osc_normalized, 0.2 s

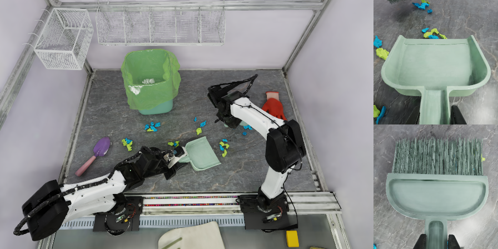R 348 -192 99, 27 -33 -91, -71 -70 4, 22. L 157 37 99, 36 -78 -52, -91 -42 0, 26. Camera -124 31 935, 48 -2 -88, -2 -100 1

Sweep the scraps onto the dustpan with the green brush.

[-0.130, 0.041, 0.100, 0.155, 0.113, -0.127, 1.00, 0.000, 0.000, 0.000, 0.000, 0.000, 0.000, 1.00]
